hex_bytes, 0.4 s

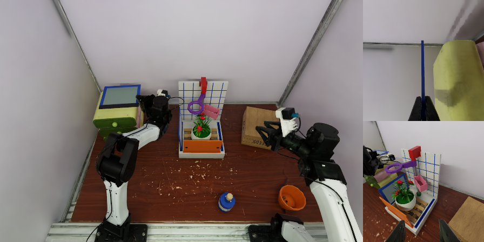R 297 555 423, -56 24 79, 83 8 56, 41. L -210 611 642, -73 -1 68, 0 100 2, 4. Camera 883, -1 78 63, 100 1 0

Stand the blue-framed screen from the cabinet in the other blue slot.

97C7208C585B7539BF89283D6465BC8459D26CFFFF
